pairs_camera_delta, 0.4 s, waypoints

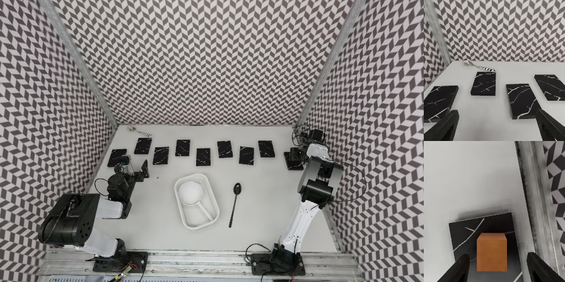R 457 85 1026, 8 24 97, 98 14 -11, 65. L -358 103 907, -1 -68 74, 100 -2 0, 92. Camera 890, -1 -63 -78

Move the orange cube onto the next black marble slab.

R: position x=+0 y=-4 z=+6 rotation rx=+1.2 ry=+0.3 rz=-0.3 grip=-1
